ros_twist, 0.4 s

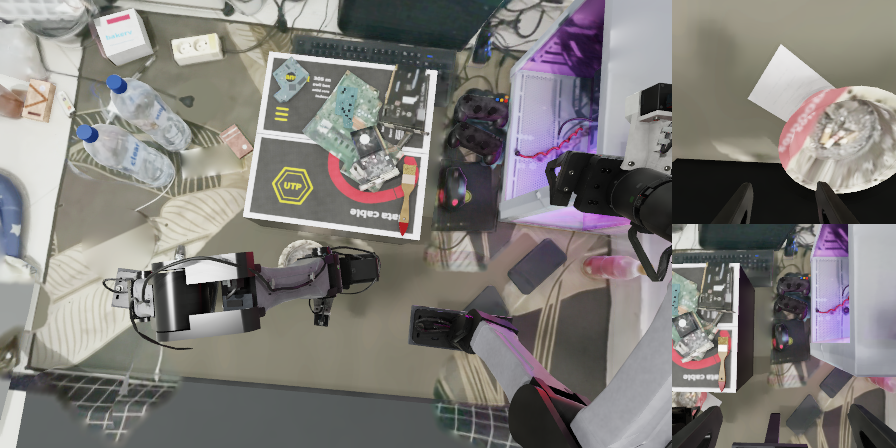R 271 -354 529, 47 1 -88, 1 -100 -1, 92. L 86 -20 127, -1 -2 -100, -2 100 -2, 46. Camera 105 -25 1028, 10 0 -99, 13 -99 1

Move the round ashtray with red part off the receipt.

right_twist: {linear: {x: 0.000, y: 0.000, z: 0.000}, angular: {x: 0.00, y: 0.00, z: 0.00}}
right_gripper: {position: 0.092}
left_twist: {linear: {x: -0.001, y: -0.001, z: -0.001}, angular: {x: -0.01, y: 0.02, z: 0.00}}
left_gripper: {position: 0.046}
